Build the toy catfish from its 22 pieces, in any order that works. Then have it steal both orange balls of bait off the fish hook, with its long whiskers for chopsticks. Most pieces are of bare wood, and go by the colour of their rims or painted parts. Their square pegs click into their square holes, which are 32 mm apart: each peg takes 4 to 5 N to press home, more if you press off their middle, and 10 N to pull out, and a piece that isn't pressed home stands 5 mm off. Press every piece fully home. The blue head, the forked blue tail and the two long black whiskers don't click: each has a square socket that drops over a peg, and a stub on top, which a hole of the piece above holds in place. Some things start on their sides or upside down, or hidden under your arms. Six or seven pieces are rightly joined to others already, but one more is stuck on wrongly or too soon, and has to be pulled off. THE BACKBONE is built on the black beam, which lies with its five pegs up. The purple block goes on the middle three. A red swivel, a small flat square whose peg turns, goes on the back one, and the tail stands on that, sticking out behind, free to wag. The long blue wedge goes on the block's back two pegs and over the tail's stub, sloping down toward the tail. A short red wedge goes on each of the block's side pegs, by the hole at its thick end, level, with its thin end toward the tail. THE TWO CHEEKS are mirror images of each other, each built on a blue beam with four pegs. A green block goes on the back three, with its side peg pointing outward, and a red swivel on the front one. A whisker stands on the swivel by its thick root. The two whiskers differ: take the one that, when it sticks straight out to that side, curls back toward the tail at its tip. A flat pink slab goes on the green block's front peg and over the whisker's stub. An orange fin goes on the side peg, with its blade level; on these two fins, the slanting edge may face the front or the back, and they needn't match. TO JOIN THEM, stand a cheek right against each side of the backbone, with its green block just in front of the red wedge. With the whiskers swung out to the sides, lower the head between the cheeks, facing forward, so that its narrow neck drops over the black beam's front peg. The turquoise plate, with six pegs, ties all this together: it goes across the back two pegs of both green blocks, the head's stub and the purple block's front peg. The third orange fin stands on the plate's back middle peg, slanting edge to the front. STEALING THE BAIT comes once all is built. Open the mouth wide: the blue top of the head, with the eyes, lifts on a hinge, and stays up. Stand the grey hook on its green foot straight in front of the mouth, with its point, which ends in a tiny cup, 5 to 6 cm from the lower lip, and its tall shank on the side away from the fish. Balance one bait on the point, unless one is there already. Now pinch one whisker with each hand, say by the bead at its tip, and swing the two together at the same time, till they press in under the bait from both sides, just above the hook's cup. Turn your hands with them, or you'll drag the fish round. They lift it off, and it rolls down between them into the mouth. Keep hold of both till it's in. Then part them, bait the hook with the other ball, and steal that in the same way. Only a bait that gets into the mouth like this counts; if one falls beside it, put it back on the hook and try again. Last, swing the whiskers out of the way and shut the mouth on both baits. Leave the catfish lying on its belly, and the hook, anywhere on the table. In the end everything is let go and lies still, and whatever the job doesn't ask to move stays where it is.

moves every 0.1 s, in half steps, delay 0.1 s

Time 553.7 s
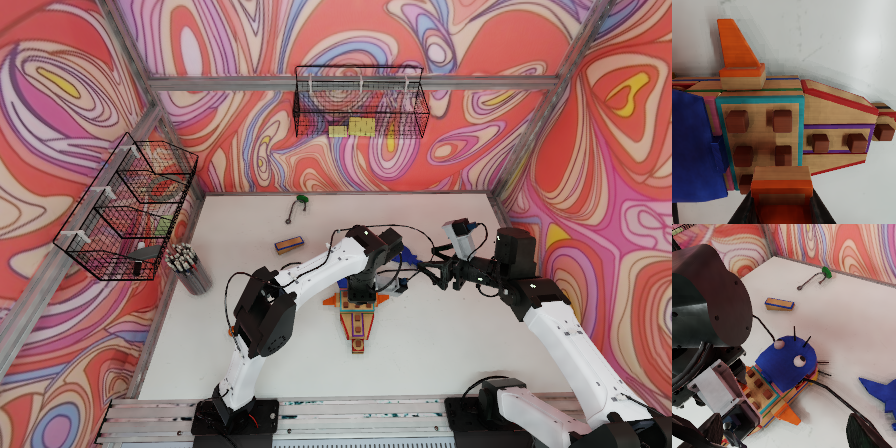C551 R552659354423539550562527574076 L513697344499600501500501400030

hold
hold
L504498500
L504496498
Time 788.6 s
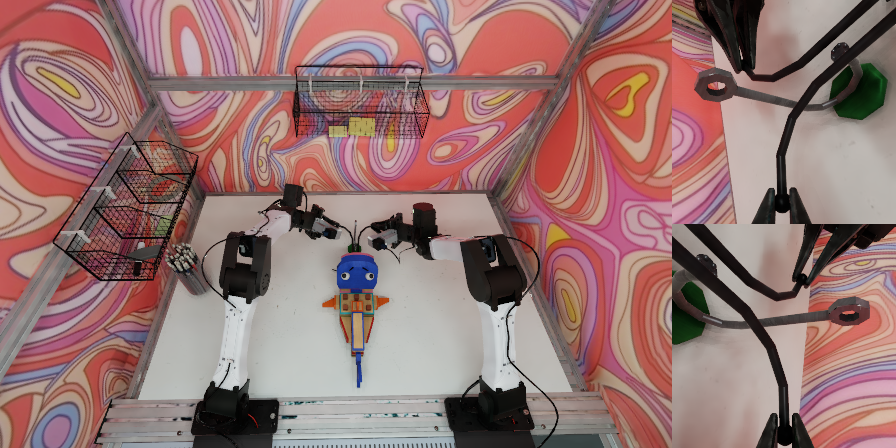C551 R529706416422536551485410541010 L500707416583551523470576442010

R500502514504498504500 L503502508
R500502514504498504500 L503502508
R500502514504498504500 L503502508
R500502514504498504500 L503502508
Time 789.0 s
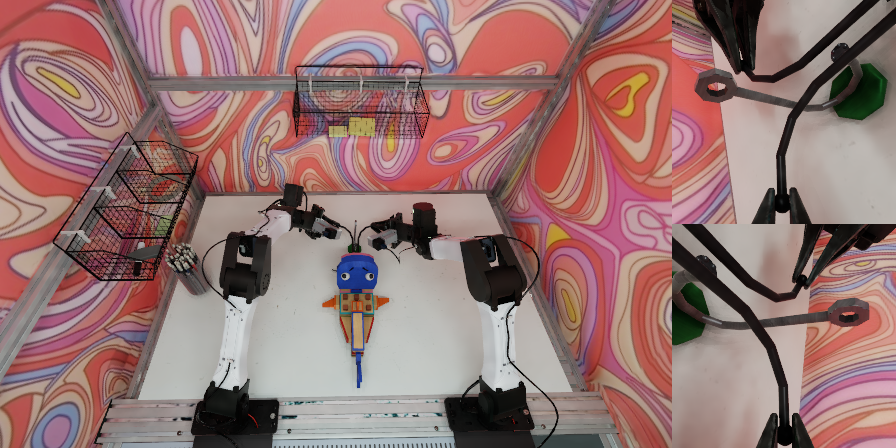C551 R529706416422536551485410541010 L500707416583551523470575442010

R500502514504498504500 L503502508
R502504514 L503502506
R506502513 L501500506
R508500513506504499500 L499500506
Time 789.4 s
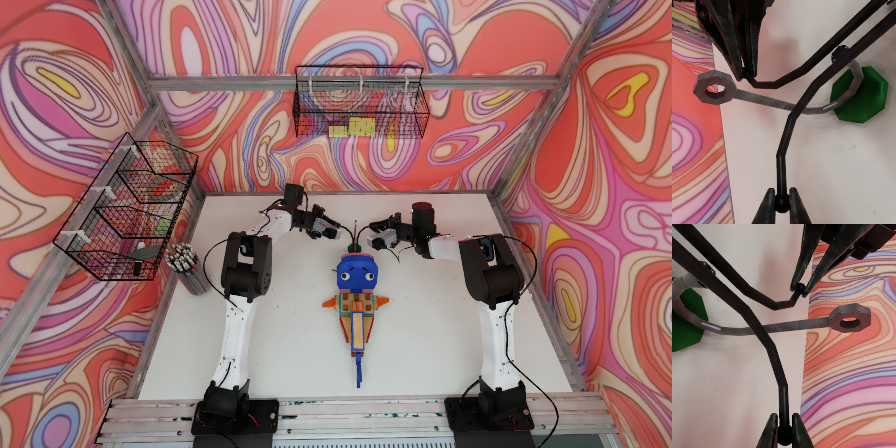C551 R527707416420535548485410541010 L501708417584550521470575442010

R509500511506504499500 L499500506
R509500511506504499500 L499500506
R510500513506504499500 L499500506
R510500513506504499500 L497500506
R510500513506506499500 L499500506
R509500511506506499500 L496500504
R509500511506506499500 L496500504
R510500513506506499500 L496500504
R512488513510506499500 L491484507504494500500
R512474513514508498500 L485468510508490497500
R536466518516524500500 L464466518510476499500
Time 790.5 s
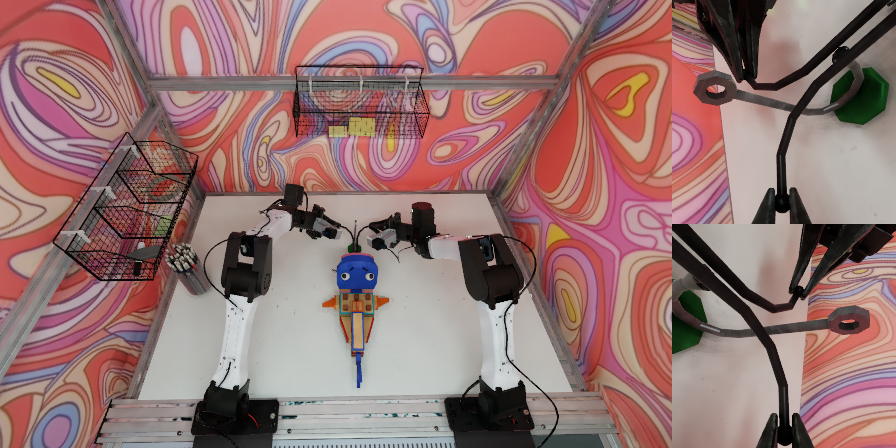C551 R527706416420534549486409540010 L501708417585548522472576441010

R562456527518538502500 L445462527514464500500
R587454522518554502500 L424458525514450500500
R605450518516562502500 L412454522514442500500
R608450512516564502500 L405454513514438498500
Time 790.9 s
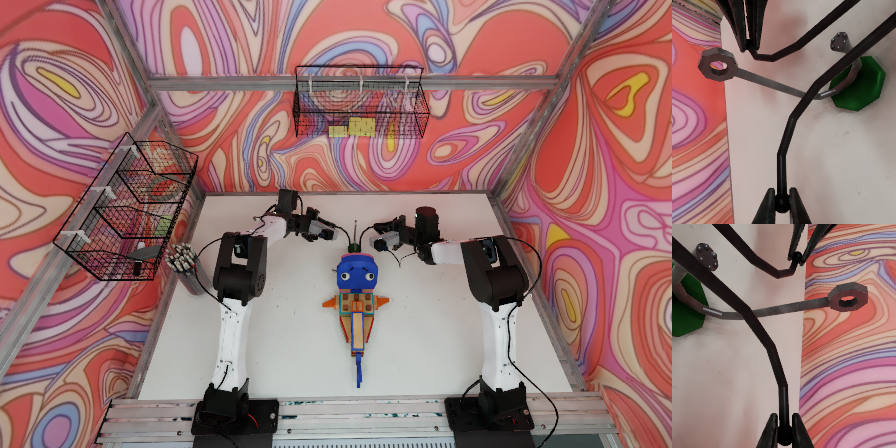C551 R534707415428533560492409541010 L494708415581548534481576438010

R607450506516564502500 L404454507514438498500
R604450498517564504500 L405454501512438499500
R604450492517564504500 L407454495512438497500
R599450484517564504500 L408456489512438497500
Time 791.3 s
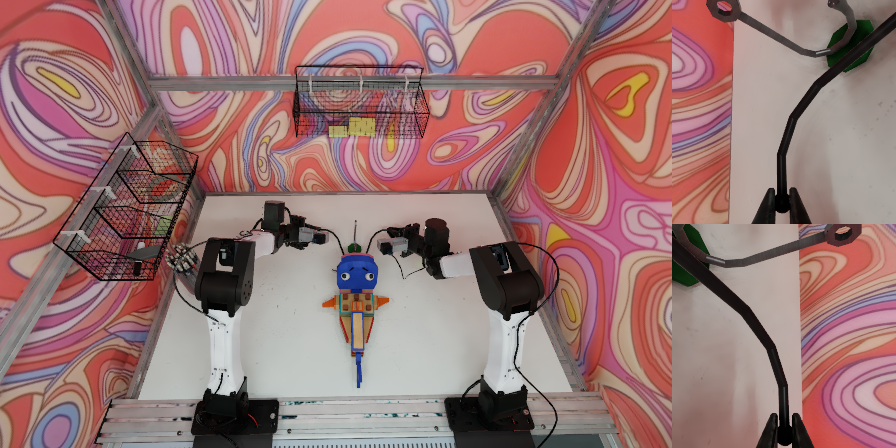C551 R545707410444534576501409542010 L482708411569549553497576435010

R594450479517562504500 L409456482514438496500
R582452478516556502500 L421458481512444497500
R570452480516548502500 L431460480512452499500
R555454488516536500500 L448464486510464499500
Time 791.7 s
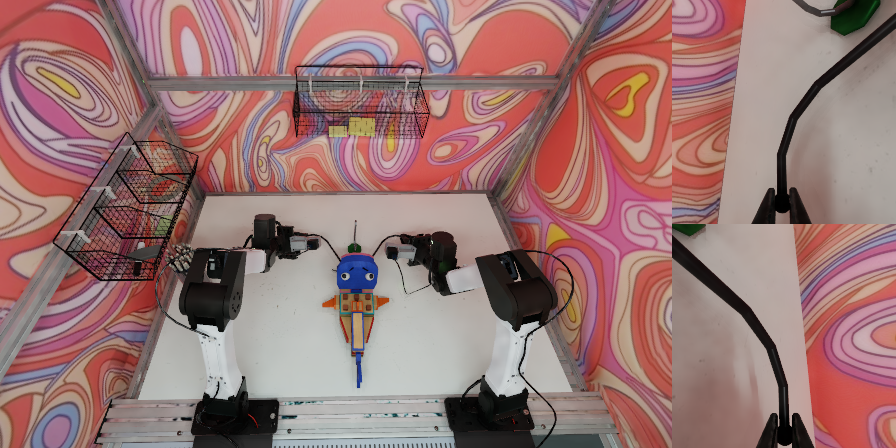C551 R554707404462535586510410541010 L472708404555549567512575435010

R543458491514528500500 L460466489510474499500
R526472497510516499500 L483480492506488499500
R514488500506506497500 L499494490500498500500
R510488503506504497500 L501492494
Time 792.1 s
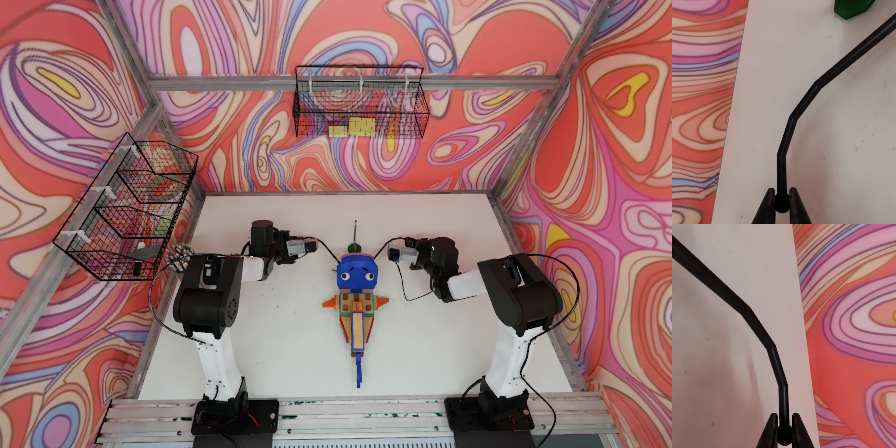C551 R556707402467535588512410541010 L470708402551550570515575436010

R512488503506504497500 L499492494
R512486503506506497500 L495492495
R512488503506504497500 L495492495
R512488503506506497500 L495490495
R512486503506506497500 L497490494
R512486503506506497500 L497492494
R512488503506504497500 L497492494
R512488503506506497500 L495492495
R512486503506506497500 L495492495
R512486503506506497500 L495492495
R512488503506506497500 L497490494
R512488503506506497500 L497492494
R512486503506506497516 L497492494502498500516
R512486503506506497516 L497492494502498500516
R512486503506506497511 L496490496502498500511
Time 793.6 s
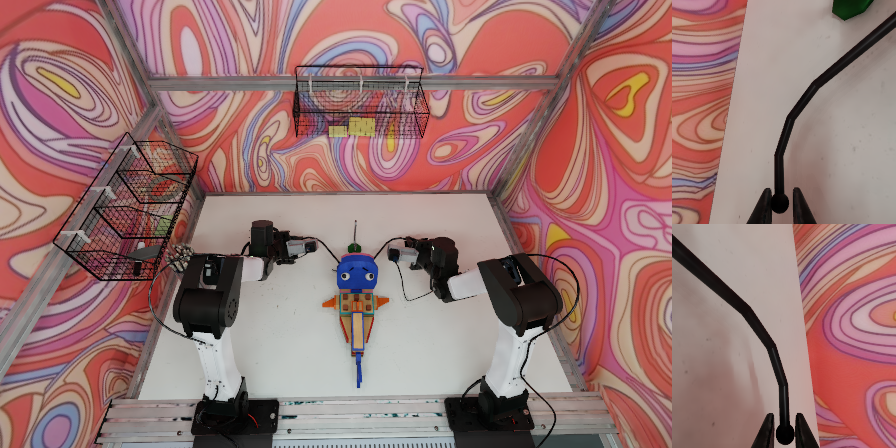C551 R556707402467535587512410541025 L470709401552551569516573434024

R515486504506506497500 L494482503506498501500
R515486504508506497500 L495480505508498501500
R515486504508506497500 L496480504508498501500
R520466486510506499500 L487462491510498501500
R528448466512506499500 L479444478512498501500
R566448448495518509500 L471430457504492500500
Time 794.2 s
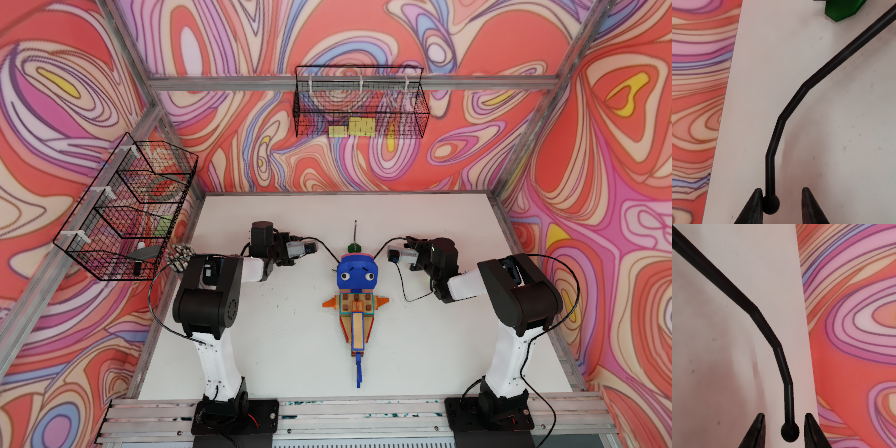C551 R557708399467537587512410543025 L470708399552551568516573433024

R598450446480530518500 L461422446496486498500
R632464454461546531508 L460430448490480497500
R652486458446558539508 L462446450486476498500
R651512450435564546509 L468484469484480500500
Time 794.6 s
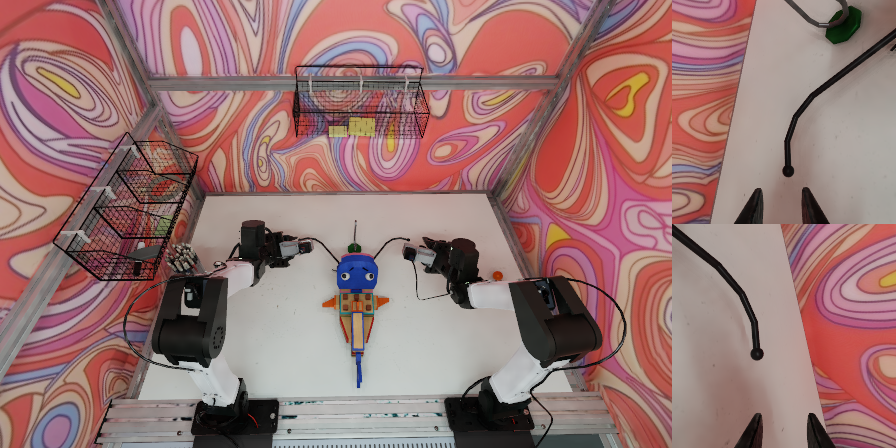C551 R572698393476543587529418548032 L467695391551552568521570431024

R646522443431568548505 L472516487486482504500
R640524437433572550506 L476522501493486505500
R635524434438574552500 L477512507501488506500
R631530430438576552506 L479508511503490506500
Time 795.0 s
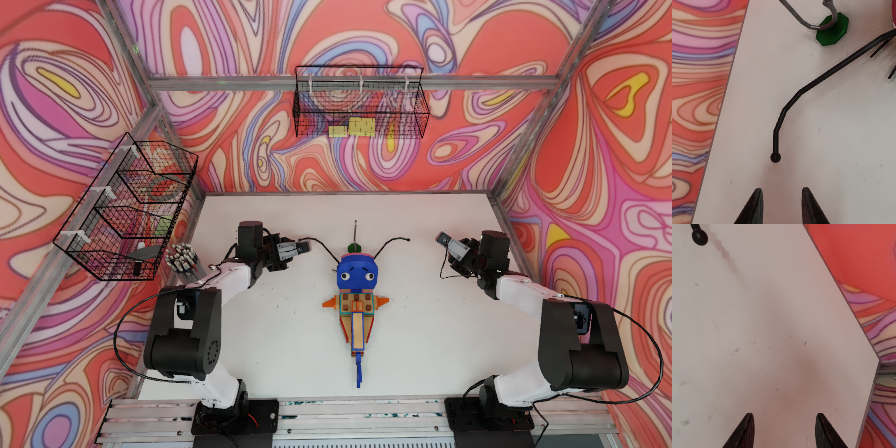C551 R594699387492565576564445554040 L467696387550557566524564427024

R627536429438578552500 L479506511505490505500
R623530431442580551506 L479504512505490507500
R619532430444582551500 L479504512505490507500
R609534431449580548505 L479504512505490507500
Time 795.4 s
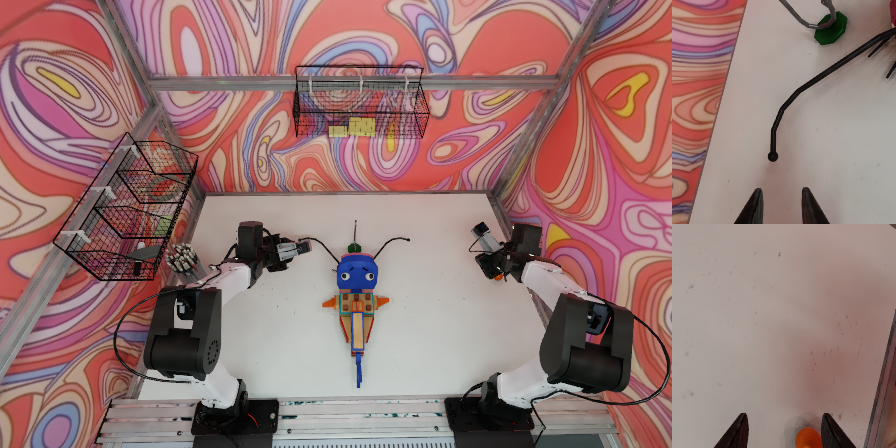C551 R615701380500582558592477533047 L466697387549557566524563427024

R599532436455576546500 L479502512507492505500
R559548455466552532500 L481502512507492505500
R525564473476532521500 L481502512507492505500
R504552481485514512500 L481502512507492505500
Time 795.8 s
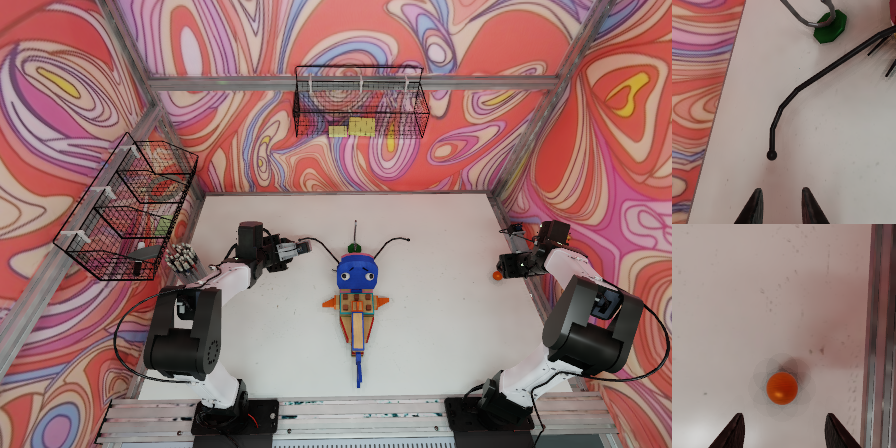C551 R627707375500591542600498506050 L466697387549557565524563426024

R501530488493508505500 L481502512507492505500
R505510493 L481502512507492505500
R505506493 L482500514507492505500
R505506493 L486496514507494505500
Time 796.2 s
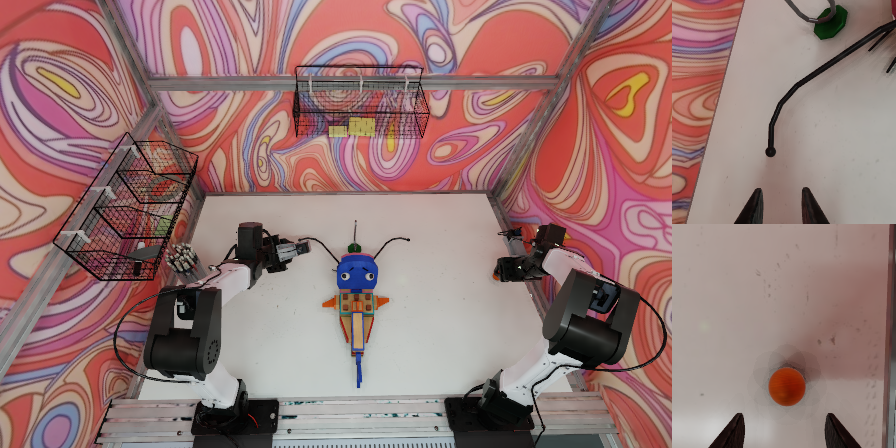C551 R626710374498592540600501503050 L465698388547557567525564427024

R505506493 L493494509504496504500
R505506493 L497496506
R505506493 L497494506
R505504495 L498494504
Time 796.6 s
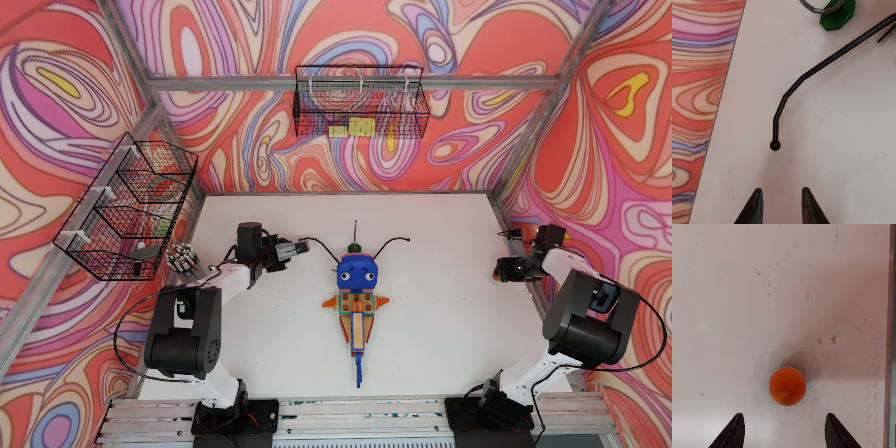C551 R626711374498592539600501503050 L464698388546558568525564428025

R508502497 L498494504
R508500499 L498494504
R508500499 L498494504
R508500499 L498494504
R508500497 L498494504
R508500497 L498494504
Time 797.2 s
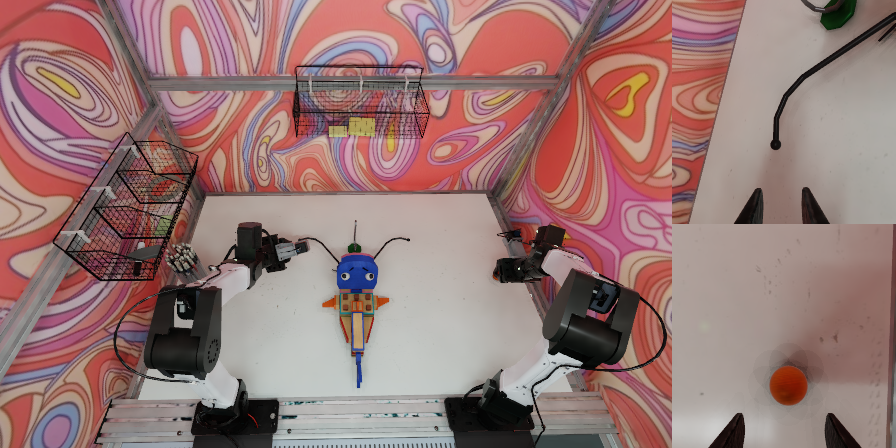C551 R626711373498592539600501503050 L464698388545558568526565428025

R508500497 L500496504
R508500499 L500496502
R508500499 L500496502
R506500499
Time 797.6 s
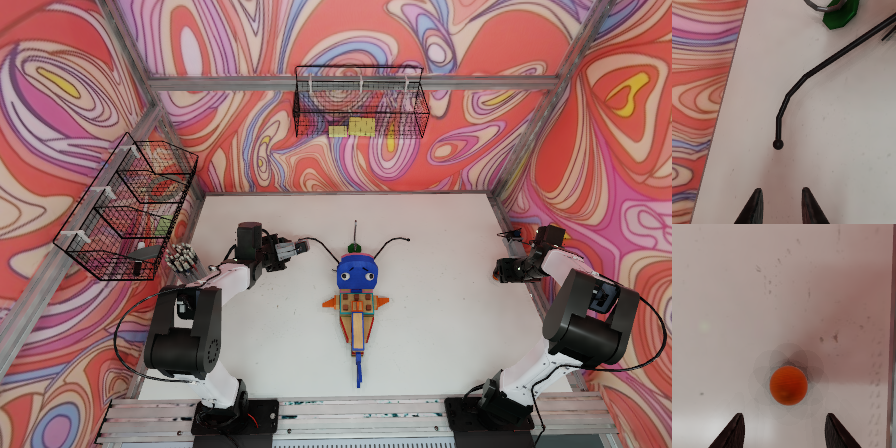C551 R626711374498592539600501503050 L464697389545557568526565429025

R508500499
R508500497
R506514503
R505526509
R505530509
R505532511
R503528512
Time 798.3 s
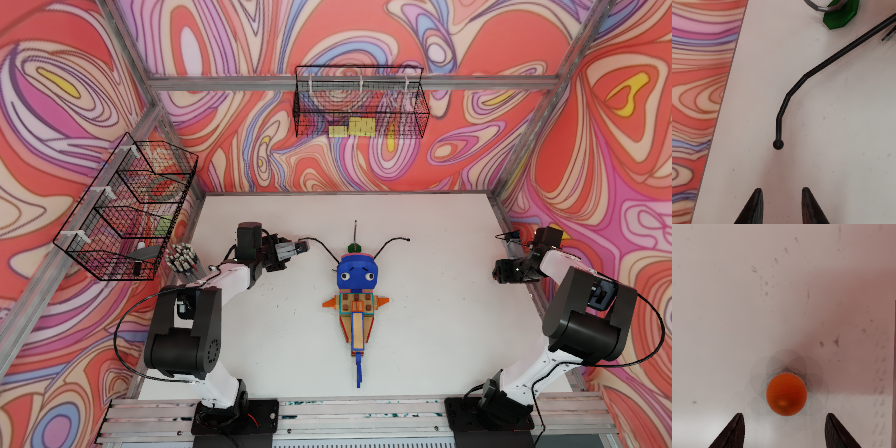C551 R626714374497592539600502502050 L464697389545557568526565429025

R504524514
R503522512
R503518508
R505518505
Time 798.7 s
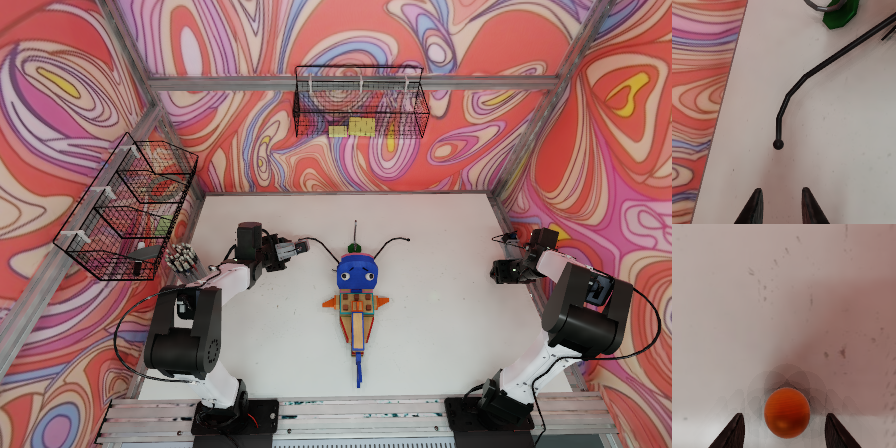C551 R626717376498592540600502502050 L464697389545557568525565429025

R505520505
R503522506
R502518504
R502512502
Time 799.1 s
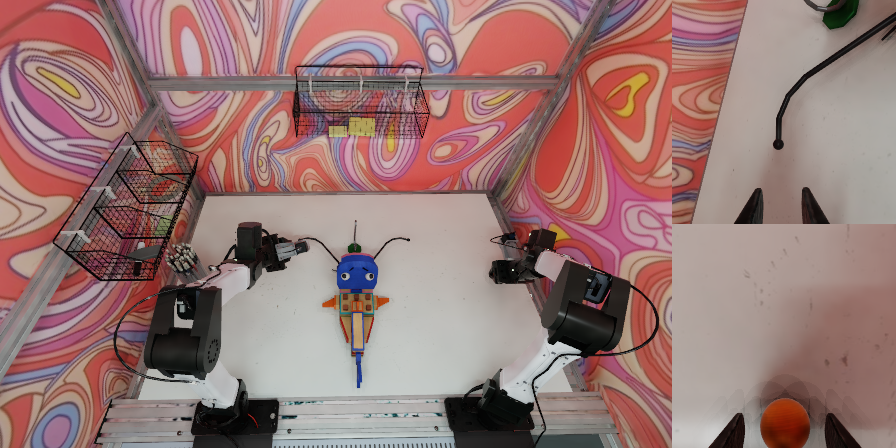C551 R626719377498592540600502502050 L464697389545557568525565429025

R504508502
R504508500
R502506500
R502506500
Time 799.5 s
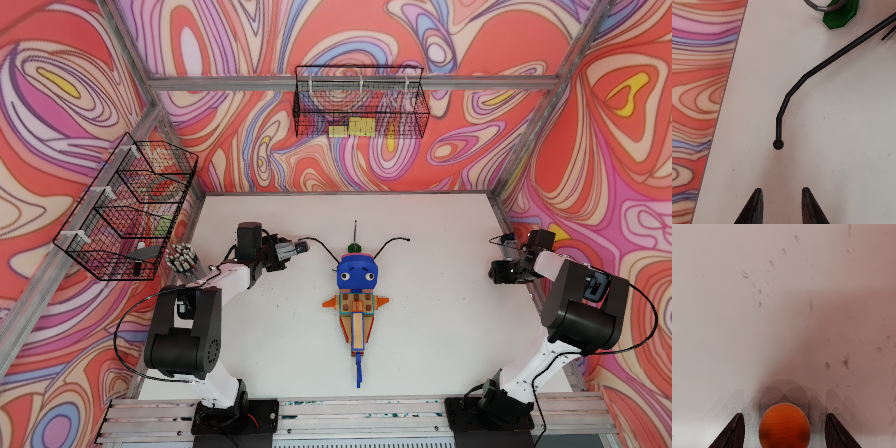C551 R627719377498592540600501502050 L464697389545557568525565429025

R502506498
R502506498
R502506498
R502504498
R502504498
R500506498
R500506498
R500504498
R500504498
R500504498
R498504498
R498504498
R500504498
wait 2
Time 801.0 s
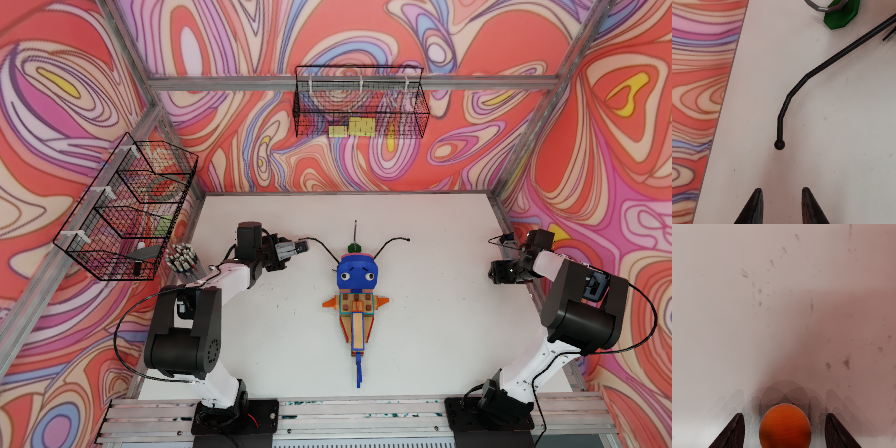C551 R627720377499592540600500502050 L464697389545557569525565429025

hold
R500504498
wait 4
R500500500500500500495
R500500500500500500495
R500500500500500500494
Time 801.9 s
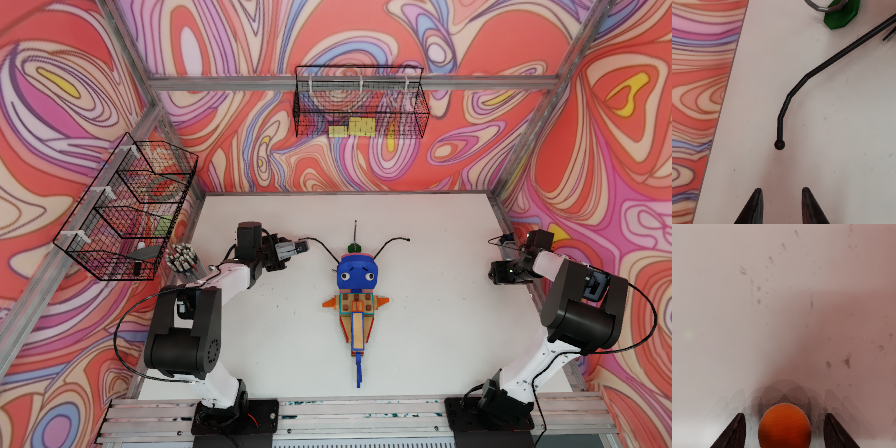C551 R627720377499592539600500502045 L464697389545557569525565429025

R500500500500500500494
R500500500500500500494
R500500500500500500494
R500500500500500500494
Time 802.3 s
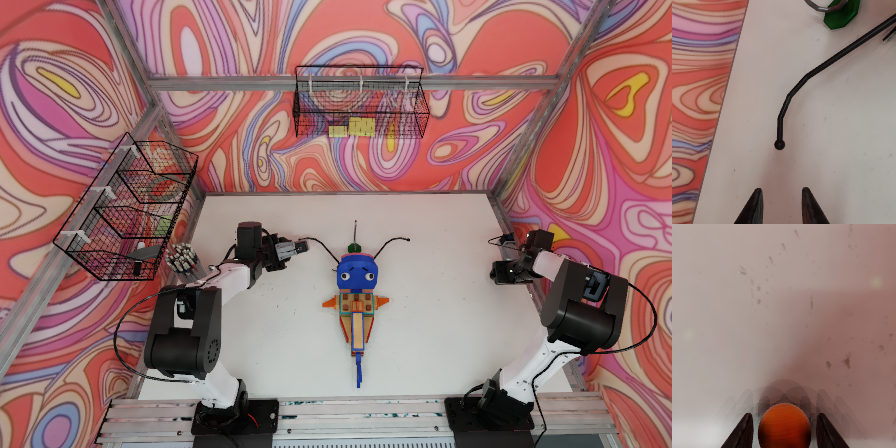C551 R627720377499592539600500502036 L464697389545557569525565429025

R500500500500500500494
R500500500500500500494
R500500500500500500494
R500500500500500500494
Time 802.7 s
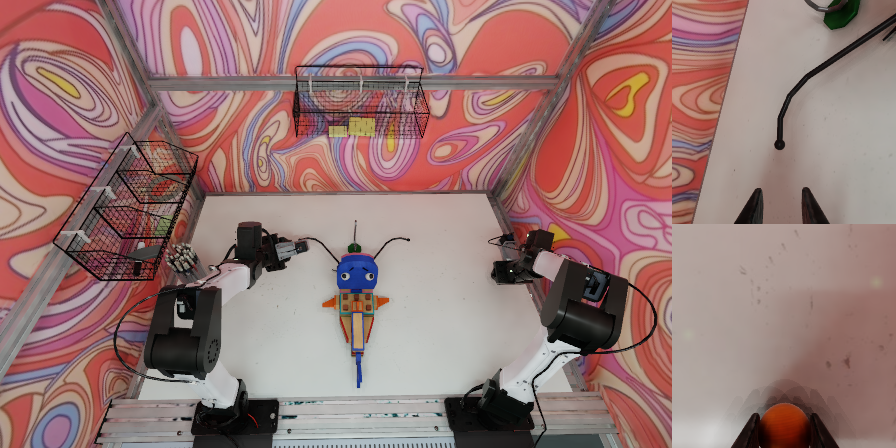C551 R627720377499592539600500502030 L464697389545557569525565429025

R500500500500500500494
R500500500500500500495
R500500500500500500495
R503464506504500500507 L510498501492496481500
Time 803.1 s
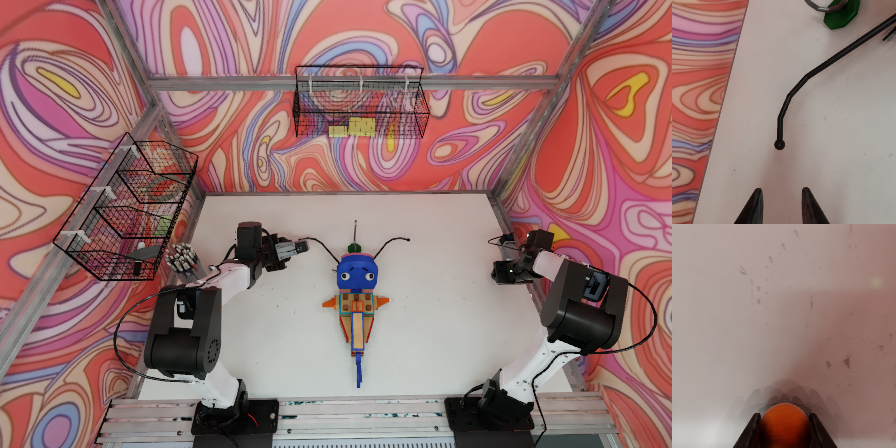C551 R627720377499592539600500502029 L464697389545557569526565429025

R505430511506500497500 L520496502484492464500
R474410517508494499500 L534494502469490441500
R442394525512488501500 L543496503459488428500
R389406529513478505500 L546506501450488419500
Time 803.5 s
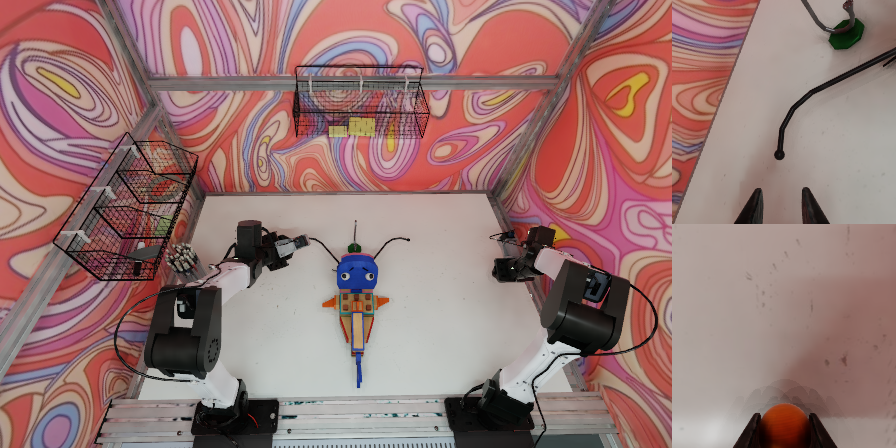C551 R624714378498592540600500504029 L467695389553554566541553425025

R354428529511474509500 L548514494442488418500
R337442531510472513500 L547514490436490417500
R335444535510472517500 L549510490434492419500
R337448537508474519500 L547506490430494422500
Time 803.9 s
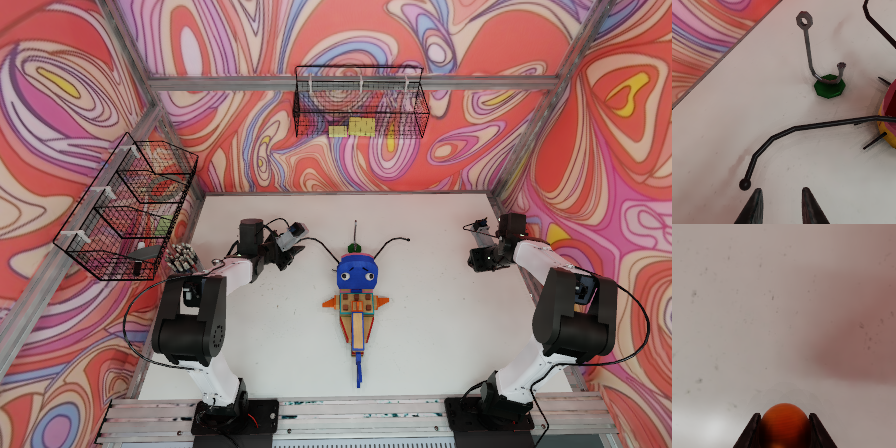C551 R598708383488591540597503522029 L474697389567548557559512420025

R338450543508474519500 L547508488427496424500
R336450543506476519500 L547508488423498426500
R333460540502476520500 L547510486419500429500
R335462535498478520500 L547510484420504435500
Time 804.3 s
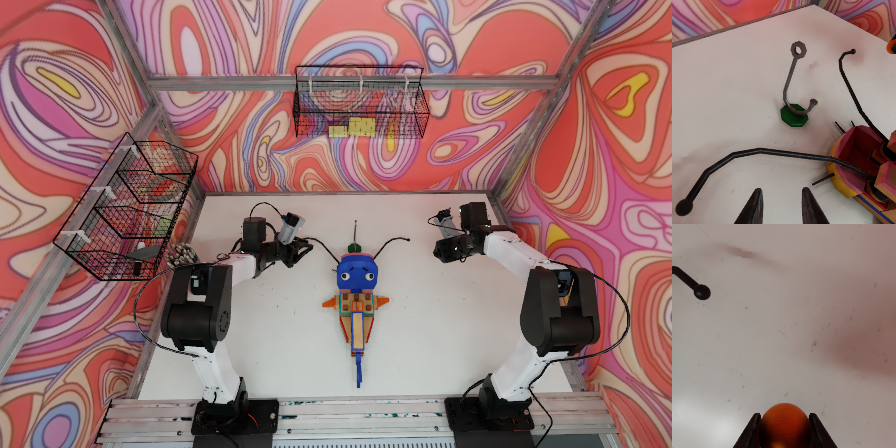C551 R571703389475588540592509538029 L481698388580539545558465427025

R335458535499478522500 L547512484420506439500
R335454535499480522500 L538524481436508453500
R335454533499482522500 L528538483452508467500
R335456531496484521500 L518536480469506479500
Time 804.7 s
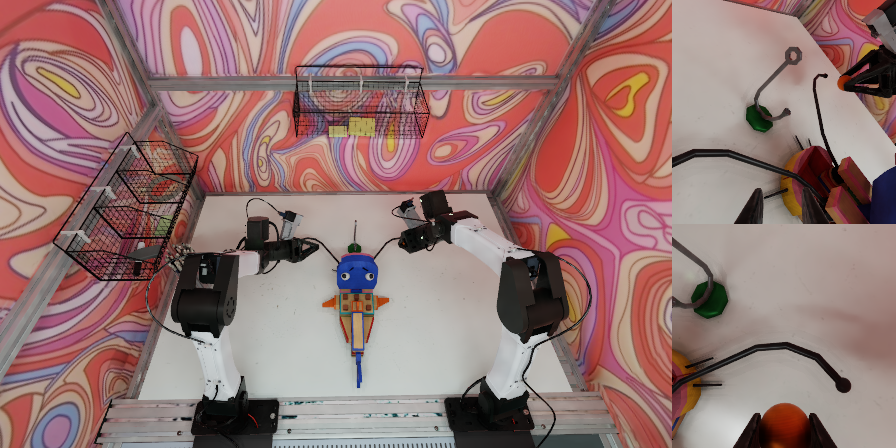C551 R544699395463585536585516550029 L485700387589532534546431444025

R334456529494486521500 L514528480480506488500
R354466525492488519500 L510518483489504491500
R373478519492490517500 L510518483491506495500
R428510504489496511500 L508520483493506495500
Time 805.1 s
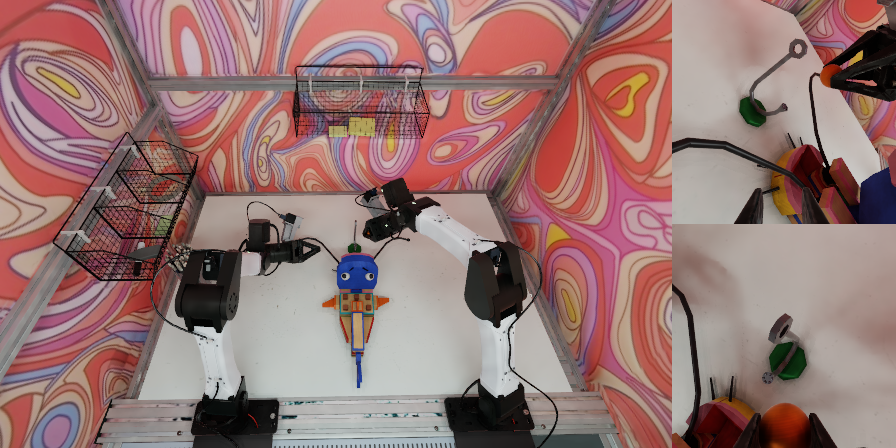C551 R516695401452582531579524557029 L486700387590530533543426448025

R470538498491498505500 L508522481494506497500
R495530495492500503500 L508524483494504497500
R500514500 L508524483492504497500
R499496506 L508524483492504497500
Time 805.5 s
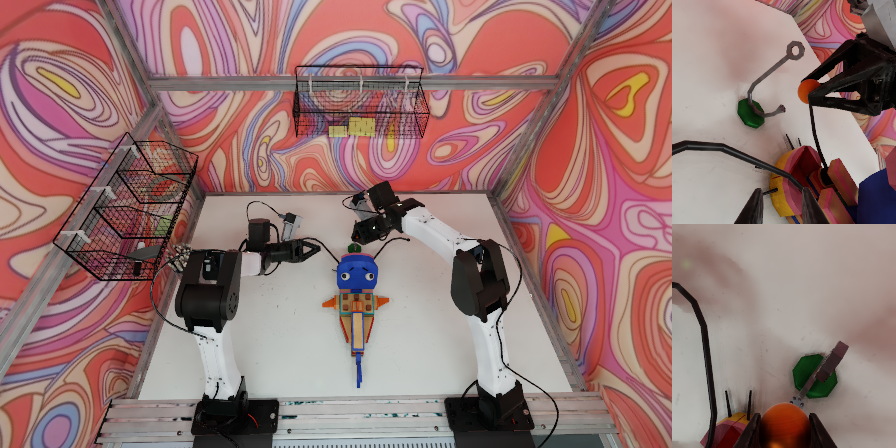C551 R514701399453584527579526556029 L486700387590529533543426447025

R497488508503500506500 L508526481492504497500
R497488508503500506500 L508526481492504499500
R499490508503500506500 L508526481492506499500
R497488508503500506500 L508528481492506499500
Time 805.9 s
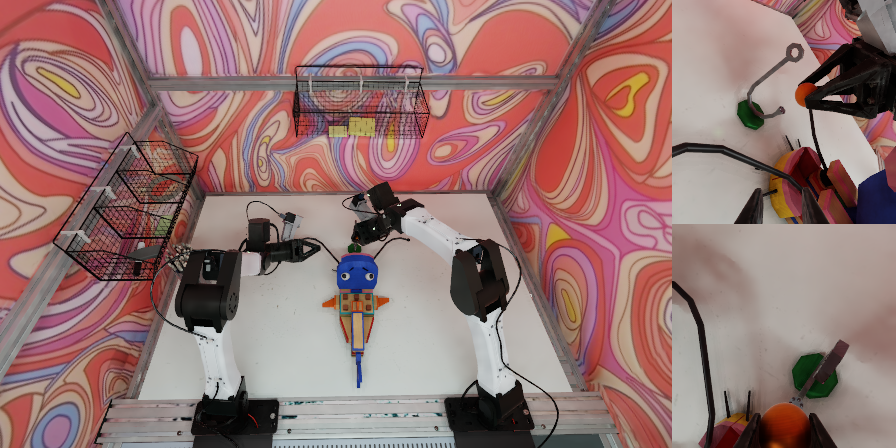C551 R514701399453584527579526555029 L486700387590529533543426448025

R497488506503500506500 L508528481492506499500
R499488506503500506500 L508526481492506499500
R499488506503498506500 L508526481492504499500
R499488506503498506500 L508526481492506499500
R497486508503498506500 L508526481492506499500
R497486508503498506500 L508526481492506499500
R497492508505498505500 L508526481492504499500
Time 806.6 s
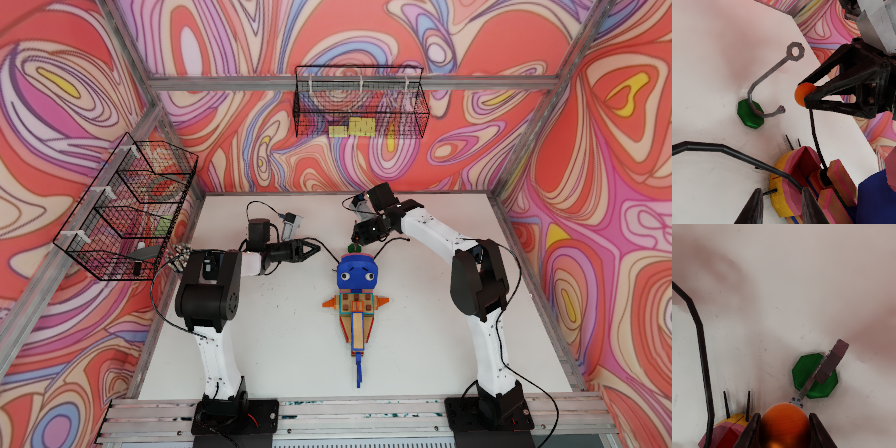C551 R514701399453584527579527555029 L486700387590529533543426448025

R497498508505498505500 L508526481494504499500
R497502506505498505500 L506524483494504499500
R495504507503500506500 L506524483494504499500
R495502509505500505500 L506522485494504499500
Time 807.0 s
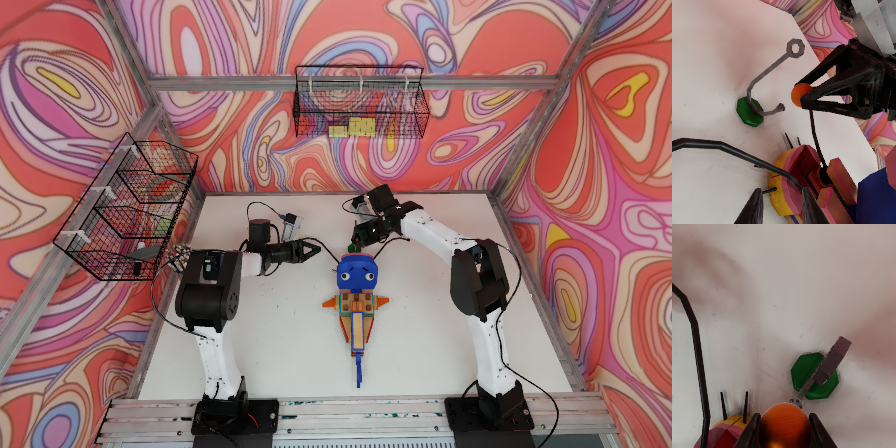C551 R514704399453584527579527555029 L486701387590529532542426448025

R493502511505500505500 L504522485494504499500
R493500509505498505500 L504522485494504499500
R493496509505498505500 L504522485494504499500
R495494509504498504500 L504522485494504499500
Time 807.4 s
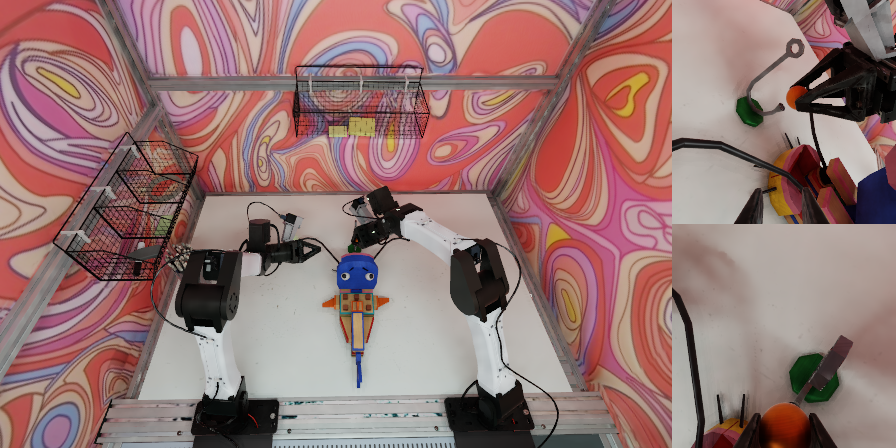C551 R514705399452583528579527555029 L486701387590529532542426448025

R495494507 L504522485494504499500
R495494507 L505520487494504499500
R495494507 L503514490
R495494507 L503506494
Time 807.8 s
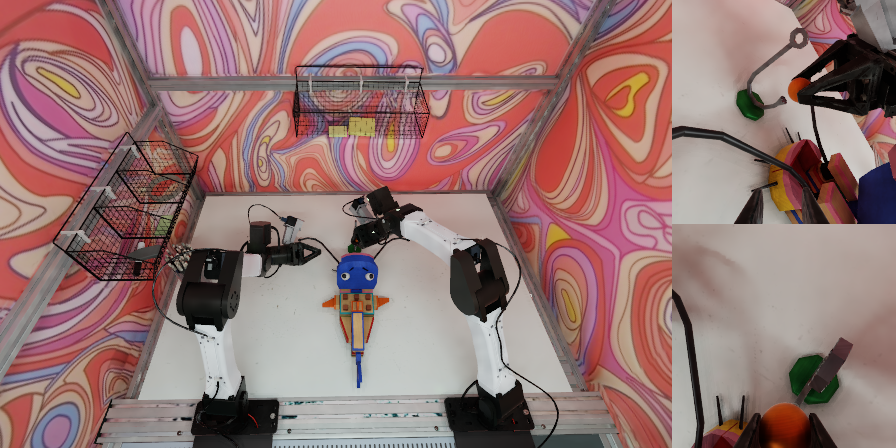C551 R514705399452583528579527555029 L486703385591529530541424450025

R497492506 L502502496
R496492504 L502502496
R496492504 L502502496
R496492504 L502502498
